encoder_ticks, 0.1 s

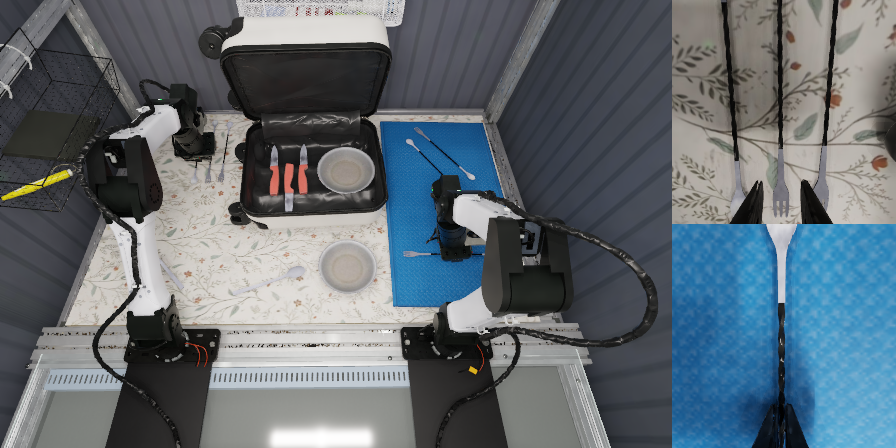R joints 0 84 40 -44 20 91, 220 -361 22, 5 -34 -94, -100 2 -6, 7. L joints 1 130 107 -49 -1 -3, 512 313 50, 30 2 -95, 7 -100 0, 26. Camera -179 -47 827, 52 -1 -86, -1 -100 1
2053,2999,2504,1547,2276,3086,7,2056,3532,3267,1486,2036,2013,26

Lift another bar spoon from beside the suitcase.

2053,2990,2514,1527,2276,3093,21,2059,3560,3241,1545,2040,2017,25
